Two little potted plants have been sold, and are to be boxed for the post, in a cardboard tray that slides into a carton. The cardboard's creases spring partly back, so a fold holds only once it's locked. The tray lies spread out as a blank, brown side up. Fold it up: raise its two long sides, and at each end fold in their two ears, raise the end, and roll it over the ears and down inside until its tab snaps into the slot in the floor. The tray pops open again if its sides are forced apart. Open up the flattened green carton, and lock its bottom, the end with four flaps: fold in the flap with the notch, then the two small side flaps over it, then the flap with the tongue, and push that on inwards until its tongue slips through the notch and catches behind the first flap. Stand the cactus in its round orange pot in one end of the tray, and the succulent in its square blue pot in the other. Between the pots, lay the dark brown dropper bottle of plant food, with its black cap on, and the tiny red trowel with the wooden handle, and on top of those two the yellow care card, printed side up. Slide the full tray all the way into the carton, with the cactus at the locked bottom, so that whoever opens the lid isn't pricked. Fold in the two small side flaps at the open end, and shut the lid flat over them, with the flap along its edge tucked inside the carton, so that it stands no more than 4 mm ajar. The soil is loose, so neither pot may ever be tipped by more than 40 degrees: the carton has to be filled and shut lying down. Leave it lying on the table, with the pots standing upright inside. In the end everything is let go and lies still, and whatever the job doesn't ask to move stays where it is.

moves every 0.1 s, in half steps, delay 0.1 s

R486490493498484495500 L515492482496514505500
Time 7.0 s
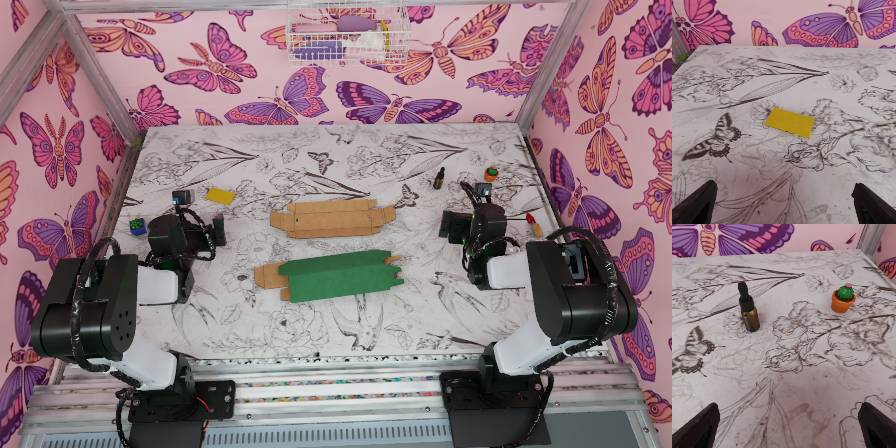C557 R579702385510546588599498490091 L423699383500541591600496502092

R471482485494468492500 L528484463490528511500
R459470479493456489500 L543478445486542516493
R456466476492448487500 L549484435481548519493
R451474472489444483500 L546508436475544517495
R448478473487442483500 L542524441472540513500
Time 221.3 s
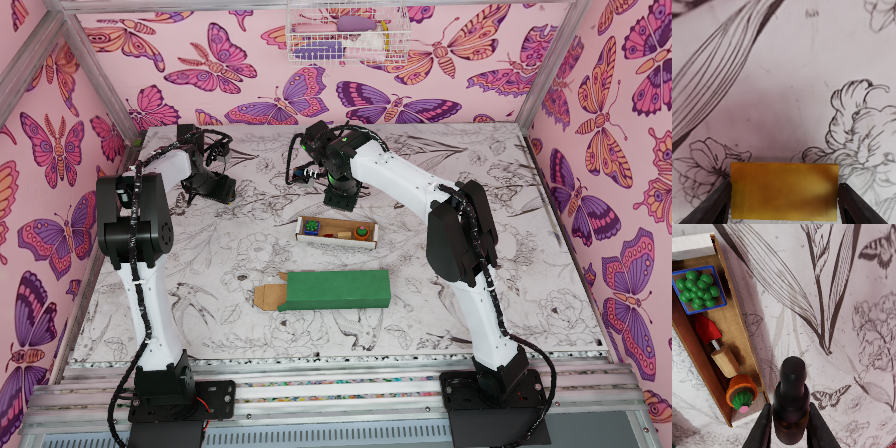C557 R508692388505595532526468591021 L425719413511594534596500471071

R517532464480486474500
R516530472482488474500
R515532471483488477500
R511528474483488477500
R510528472485488478500
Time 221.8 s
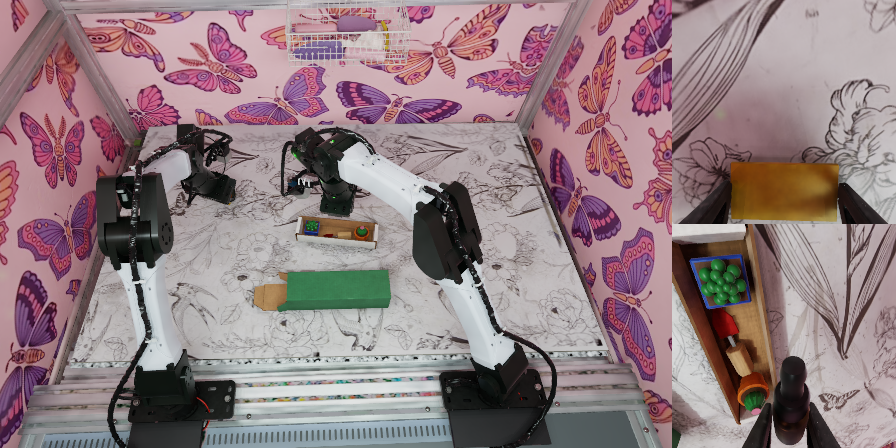C557 R507696385511596525519473594021 L425719413511594534596500471071

R509526474484488479500
R514522473486488480500
R513516475487492483500
R515512476491494484500
R514508478490494486500
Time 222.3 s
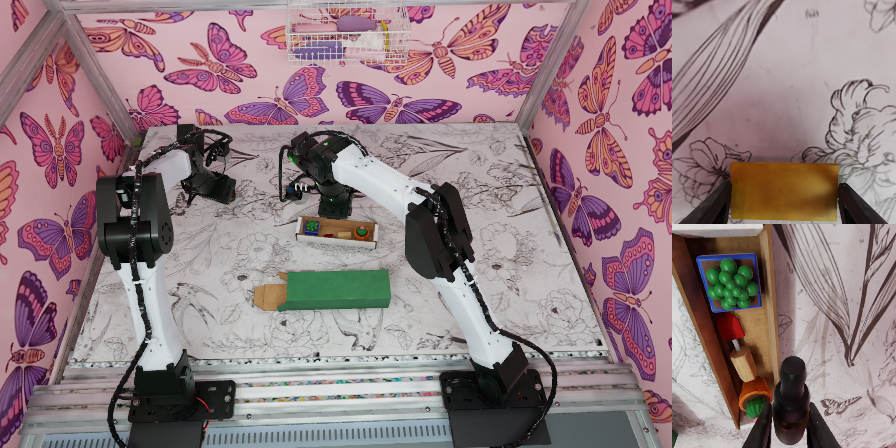C557 R506699385513596523514475596021 L425719413511594534596500471071

R514510478492494487500
R513510477492494487500
R511510481491496488500
R510510484493498491500
R509506493496500494500
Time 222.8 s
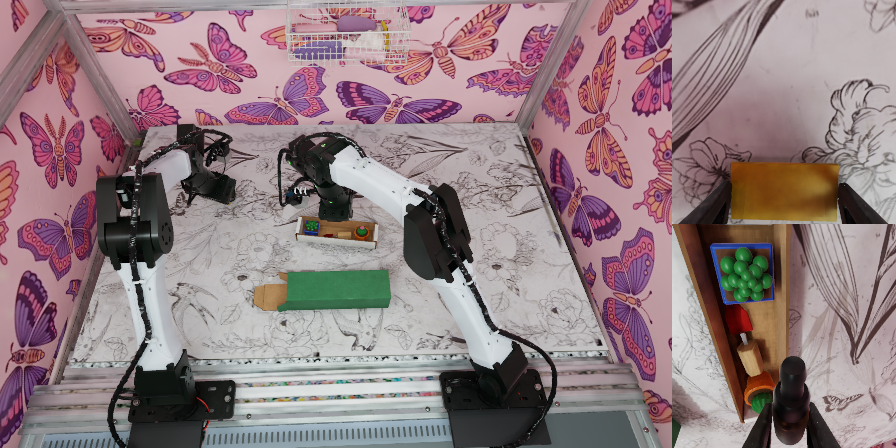C557 R507699383517596521511478597021 L425719413511594534596500471071

R505500498
R502496501
R499496502
R499496502
R499496502
R499496502
R499496502
hold
R499496502
hold
R498504495
R497510490
R495516483500502500500
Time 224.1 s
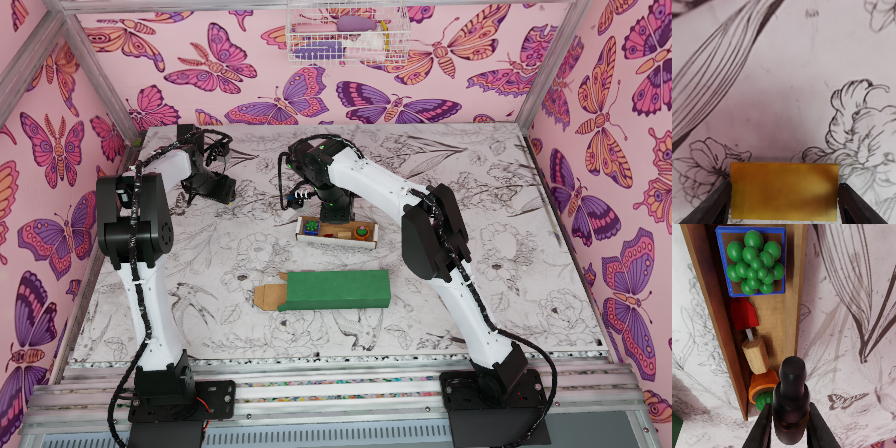C557 R508701382519596519510479597021 L425719413511594534596500471071

R492514482
R489510490505504504500
R492514497504504506500
R494510506506504506500
R495508509506502506500
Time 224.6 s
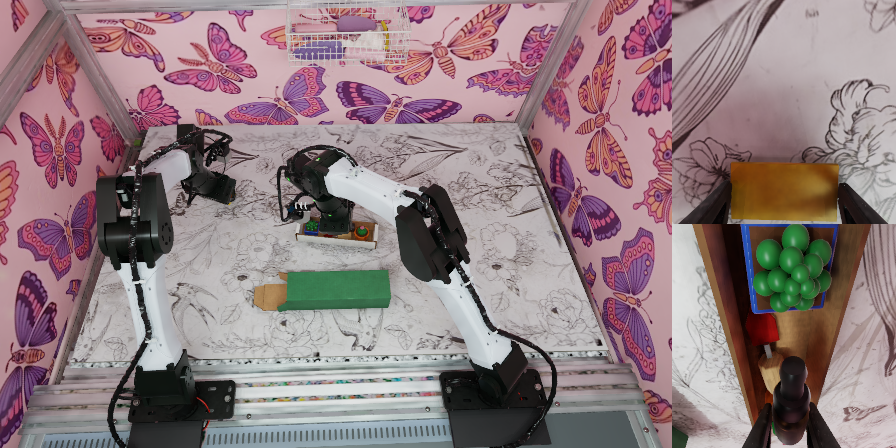C557 R508707379521596517510481598021 L425719413511594534596500471071

R497506509506502506500
R497500508505502504500
R499498508505502504500
R499500508503502503500
R501506509
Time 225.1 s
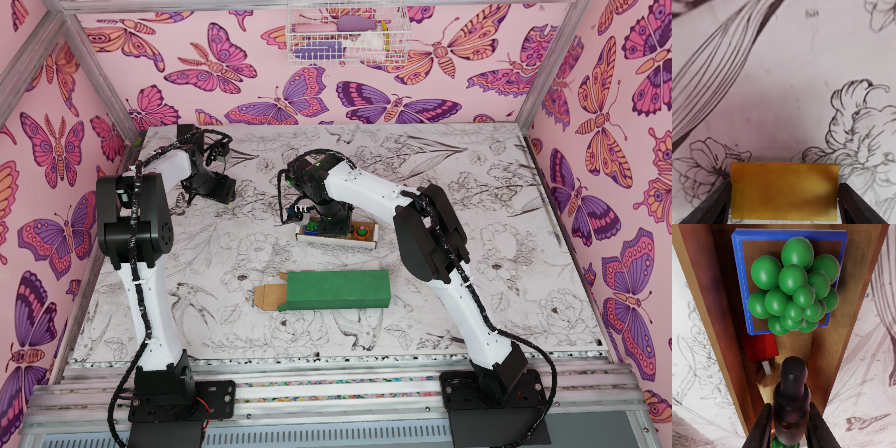C557 R508710380520596518510480597021 L425719413511594534596500471071

R504510508
R502508505
R504508501
R504508501
R504508499
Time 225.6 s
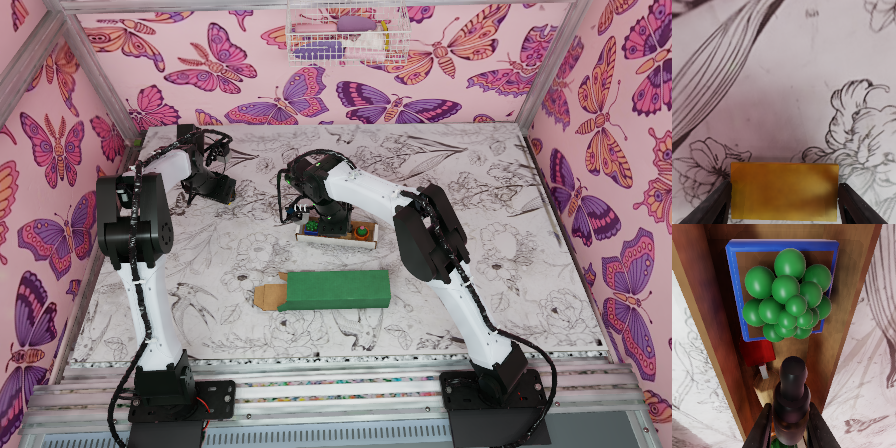C557 R507710380519596519510479597021 L425719413511594534596500471071

R506508500
R506508500
R504506499
R503506497
R503504497
R501504496
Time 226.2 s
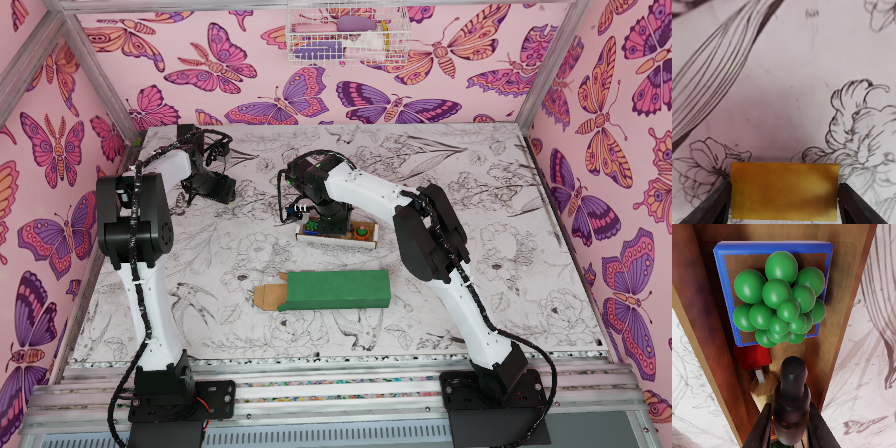C557 R507711381519596520510478597021 L425719413511594534596500471071

R501502496
R501502496
R501502496
R501502496
R501502496
R501502496
hold
R501502496
R501504496
R500506494
R500506494500500500508
R500506494
R501504492498500499514
R501504492
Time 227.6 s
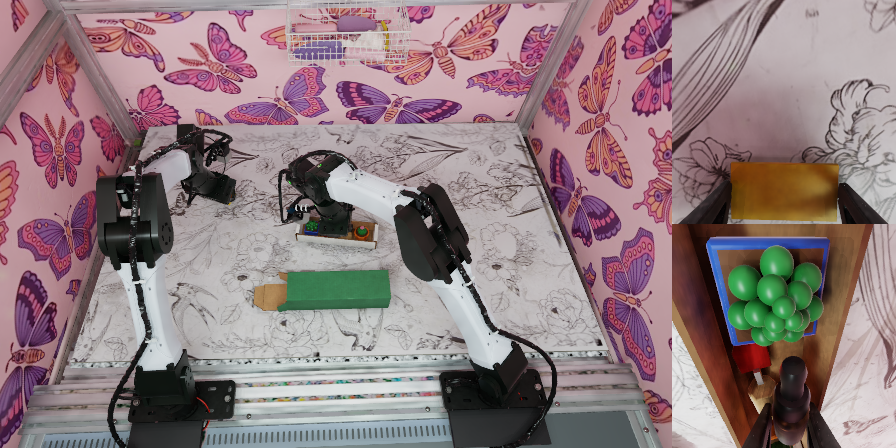C557 R507711381519596521511477597024 L425719413511594534596500471071

R500502494
R499504497500502500492
R499490497500502500491
R499478496500502500495
R499464496
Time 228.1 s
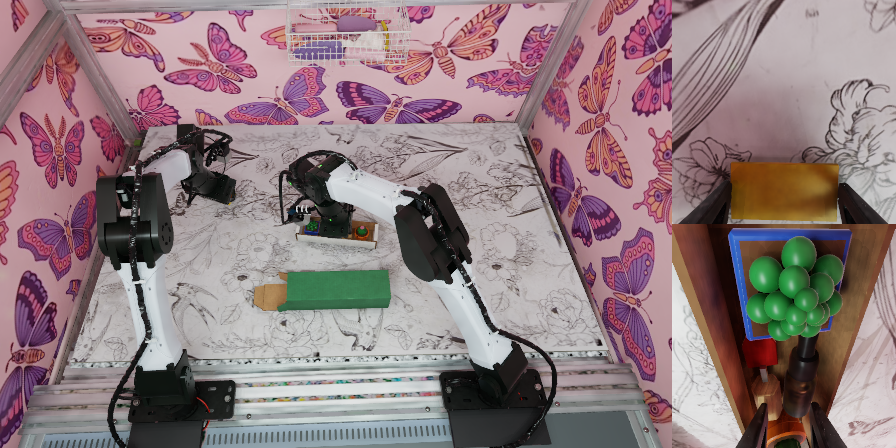C557 R508711380519596519511479597027 L425719413511594534596500471071

R498452495
R491430501508500503500
R487412506509500505500
R485398507511500506500
R487392506509500505500
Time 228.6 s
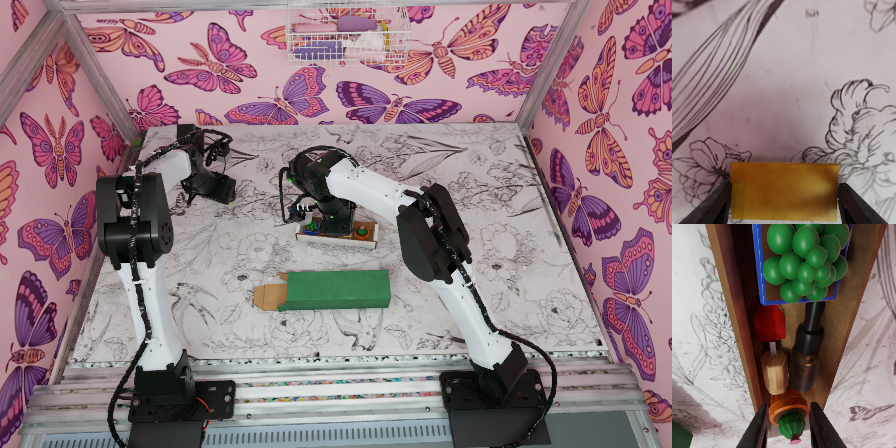C557 R509706378521597515511482598026 L425719413511594534596500471071

R491418501507500505500
R494446498
R498474495
R494476500
R490476503507498505500
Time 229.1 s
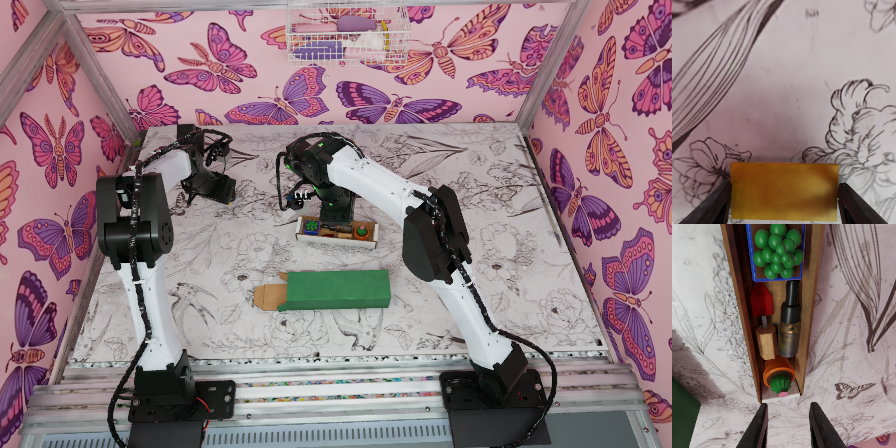C557 R509697379521597516512481598026 L425719413511594534596500471071

R488476504509498505500
R487478506509498505500
R489478507507500505500
R492478510507500505500
R497482509508500503500
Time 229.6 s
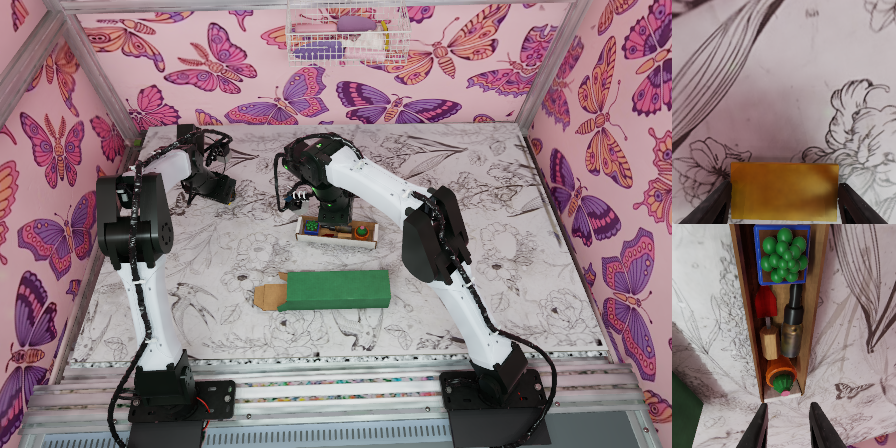C557 R507696378520597517511481597026 L425719413511594534596500471071

R503494503
R504500501
R504506499
R503510499
R503510499
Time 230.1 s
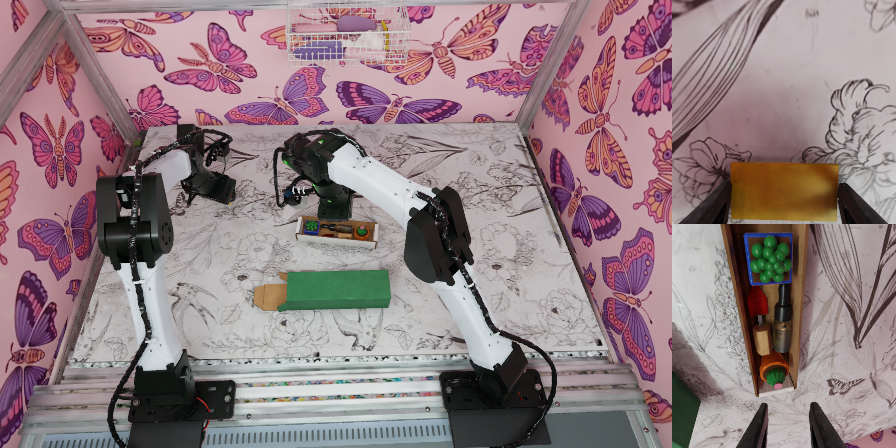C557 R507693379519596520511478597026 L425719413511594534596500471071

R501508498
R501508498
R500506500
hold
hold
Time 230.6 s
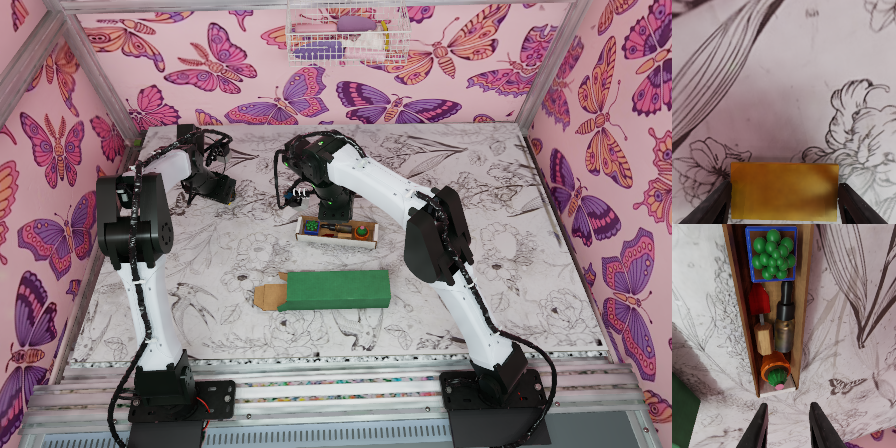C557 R508694379520596519511479597026 L425719413511594534596500471071

hold
R499496502 L498474499
R499490504 L496450499
R499484508 L496424501
R499482510 L499400510505500498500
R502488507495500507506 L502378524513500494500
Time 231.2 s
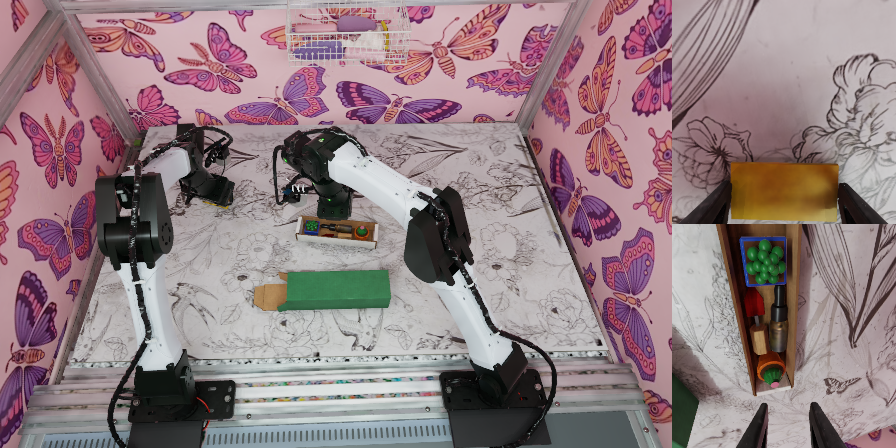C557 R507691380517596521512476596026 L424718408508596525596500471071

R506498506493498513506 L505354544524498492500
R508508503492498512506 L508364556531498490500
R505498504495496526500 L514356556531496473500
R496476511502494541500 L520352552528494457500
R490468511504494537500 L520366556529494459500
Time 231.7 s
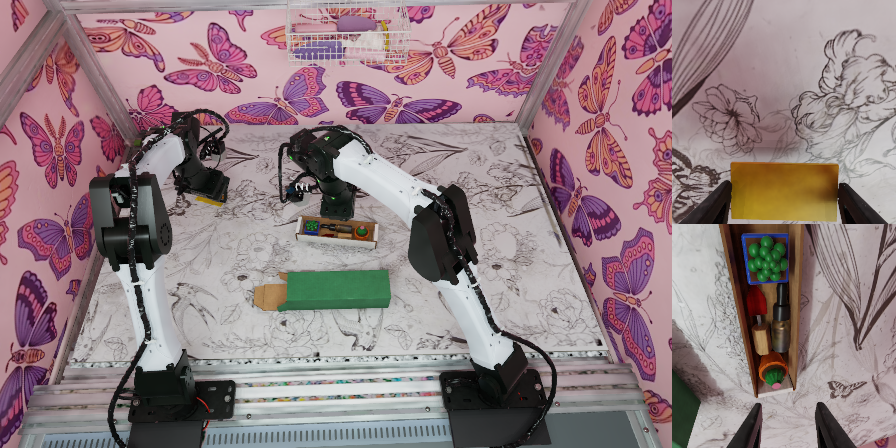C557 R509692379513598518513481597034 L423708405507598518596498471071

R478460520507492547500 L536372547526494452500
R473468522507490551500 L557380535518494443500
R480480514503488556505 L577380529515494433500
R477470517504488559505 L590384528515492429500
R472460524509488565505 L598406518511492427500
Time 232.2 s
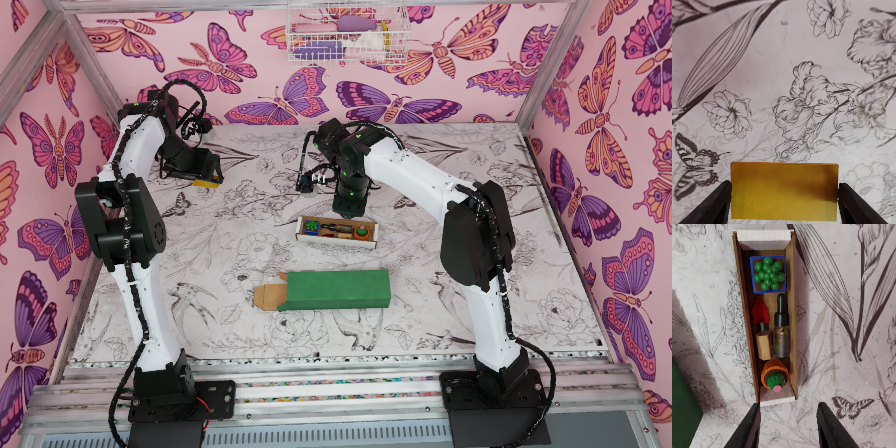C557 R510689380489598518516484597037 L426693405527595519594478475071

R466456524511486565500 L601416515509490427500
R465458521508486567500 L606418519512490426500
R465456521510484567500 L609418516512490426500
R465454521510484567505 L610408518516490425500
R468452518511484565505 L614394526522490425500
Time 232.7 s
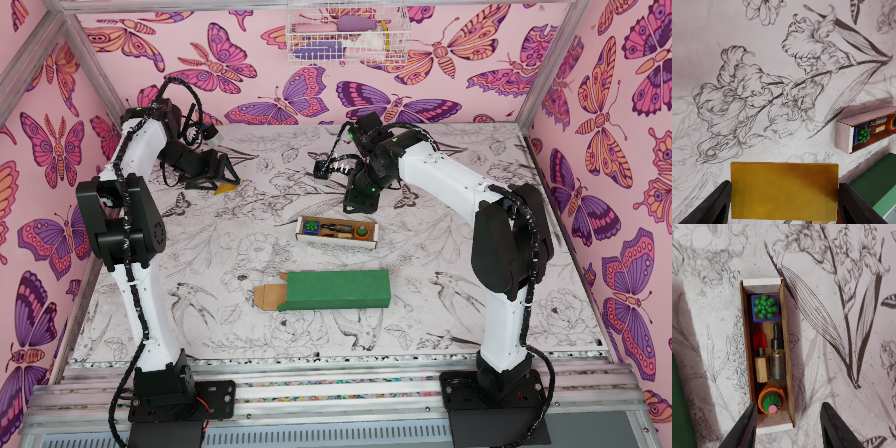C557 R510687382458589519519488597042 L439693399555583509584446489071

R469452516512486551505 L591384537532492441500
R469450515513486553500 L588378540534492440500
R473448516512486555500 L589378536531492437500
R478448513510486561500 L601382527527492431500
R481442519511488563500 L608380526526492427500
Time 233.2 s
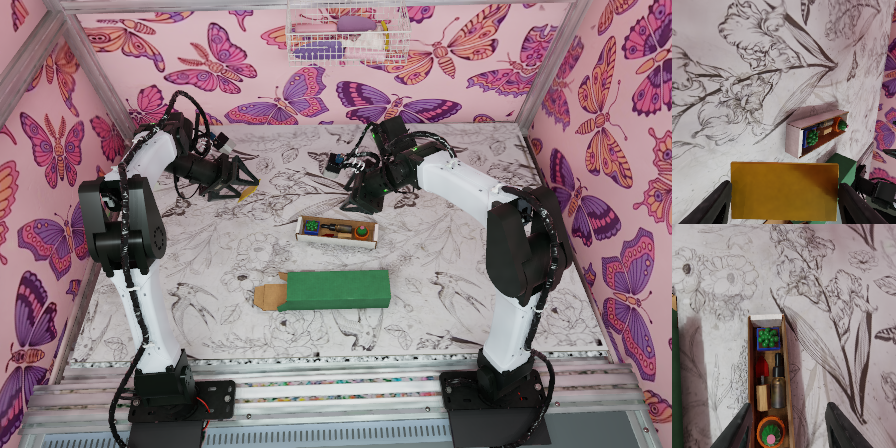C557 R508685383434573518518492598048 L452691396574567510567426499071

R480444514512490551505 L584380532530494439500
R477440511513488553505 L567376539534496446500
R479436512513488558500 L555372541537498450500
R484440509510488555500 L558374533535500449500
R488442510510490548500 L563378525533502450500
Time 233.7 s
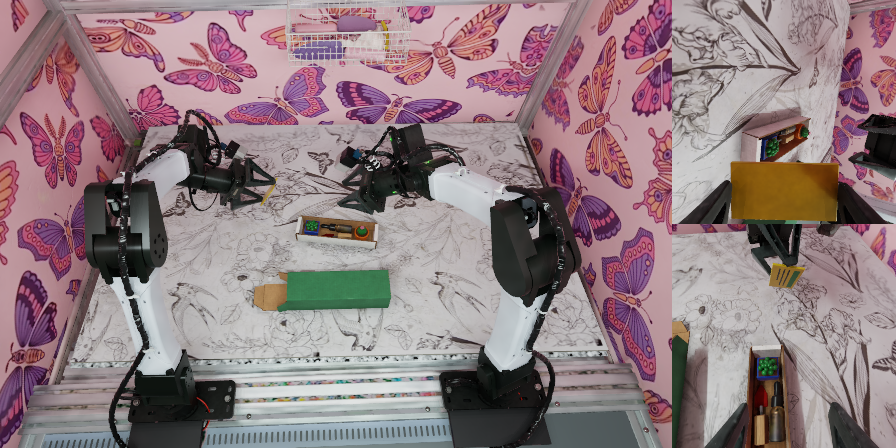C557 R506683385418555518518495598052 L463690394585551514551414506071

R488442510512490545500 L560378523532504452500
R489450507511490540500 L553376523535504455500
R492456506509490539500 L547372523537506456500
R495458509510490538500 L546372521536506458500
R495464507508490537505 L546372519536508458500
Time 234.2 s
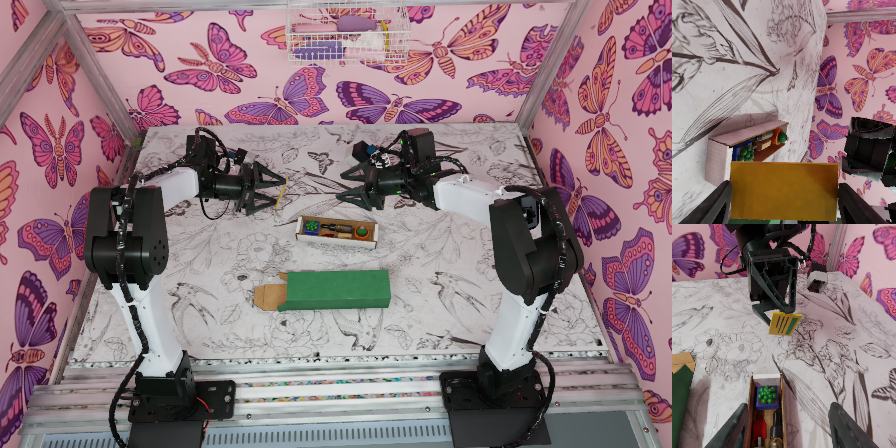C557 R505678386408535518518497598052 L470690393590539518537408513071

R497472508507490534505 L546372514536510460500
R495480507505490534500 L545372510538512460500
R495484507505490534500 L544370507538512460500
R496482505505492534500 L544370503537512462500
R499480504508492532500 L544368501539514463500
